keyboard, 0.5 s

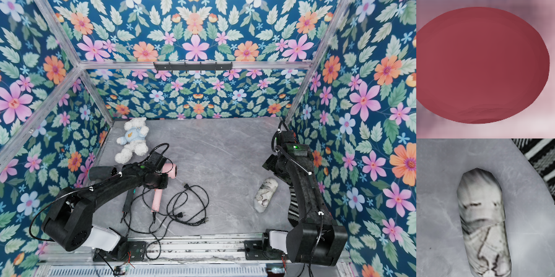R 303 696 361, 18 96 19, 72 0 -69, 89. L -223 829 381, 8 96 28, 100 -7 -5, 33. Camera 883, 0 78 62, 100 -1 0

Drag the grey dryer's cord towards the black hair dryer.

L> a1 f14 s1 x33
